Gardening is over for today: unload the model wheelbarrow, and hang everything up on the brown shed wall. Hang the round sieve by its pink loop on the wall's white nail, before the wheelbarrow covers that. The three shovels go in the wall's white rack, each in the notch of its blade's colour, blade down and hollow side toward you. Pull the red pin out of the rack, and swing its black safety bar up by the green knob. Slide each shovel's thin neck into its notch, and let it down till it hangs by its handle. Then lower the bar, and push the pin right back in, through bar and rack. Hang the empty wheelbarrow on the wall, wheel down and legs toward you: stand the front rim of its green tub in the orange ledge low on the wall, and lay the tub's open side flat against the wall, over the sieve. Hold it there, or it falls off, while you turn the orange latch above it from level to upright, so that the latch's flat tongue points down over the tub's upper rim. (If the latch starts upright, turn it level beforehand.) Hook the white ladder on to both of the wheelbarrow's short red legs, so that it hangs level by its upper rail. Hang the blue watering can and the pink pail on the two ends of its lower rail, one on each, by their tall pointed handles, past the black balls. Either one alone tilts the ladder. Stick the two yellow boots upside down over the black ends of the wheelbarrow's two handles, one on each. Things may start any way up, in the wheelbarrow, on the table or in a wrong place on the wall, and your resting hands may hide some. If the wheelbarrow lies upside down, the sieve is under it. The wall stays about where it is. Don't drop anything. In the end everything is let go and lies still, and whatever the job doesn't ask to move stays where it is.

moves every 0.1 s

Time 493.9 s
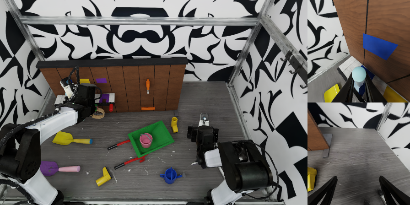C551 R562698380521545587598486484096 L400665398430535563568504573024

L499498501
L499498501
L499498501
L499498501
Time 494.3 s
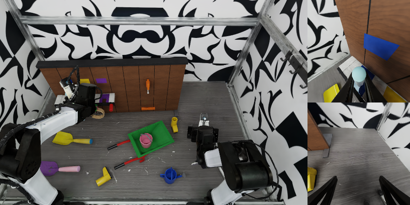C551 R562698380521545587598486484096 L400665398430535562567503574024

L499498501
L500498501
L500498501
L501498501
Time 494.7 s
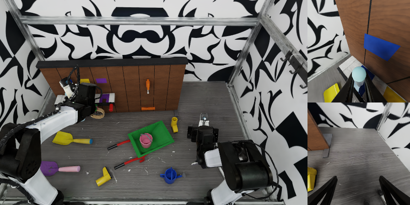C551 R562698380521545587598486484096 L400665398430535562567503574024

L501498501
L501498501
L501498501
L500498501
L501498501
hold
L501498501
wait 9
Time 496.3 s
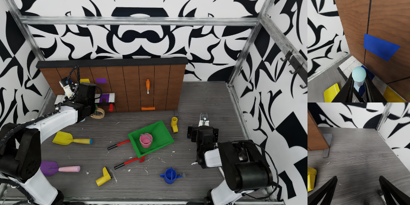C551 R562698380521545587598486484096 L400665398430536562567503574024

L500499500501500500521
L500498501501500500521
L499499500500499501514
L497503496498499502500
